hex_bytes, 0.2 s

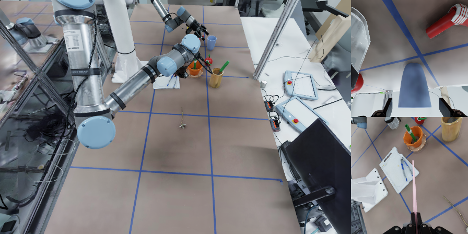R 1 705 787, -21 89 41, 70 42 -57, 7. L 271 907 1484, 75 53 -41, 48 0 88, 88. Camera 1006, 0 82 57, 100 0 0

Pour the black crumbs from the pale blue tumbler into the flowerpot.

800800800800800800FFF7FE8008DD800800800002
